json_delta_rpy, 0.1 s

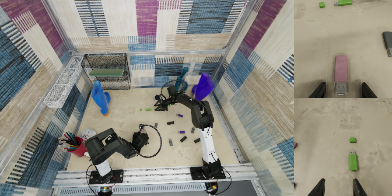R 457 -24 74, -1 83 -55, 100 0 -2, 39. L 269 88 13, 80 -19 -58, -23 -97 1, 49. Camera -120 53 896, 64 -1 -77, -3 -100 -1

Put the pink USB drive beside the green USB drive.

{"right": {"position": {"x": -0.3, "y": 0.3, "z": 1.7}, "rotation": {"roll": 0.2, "pitch": -0.2, "yaw": 0.1}}, "left": {"position": {"x": 0.3, "y": 0.1, "z": -1.6}, "grip": 0.54}}
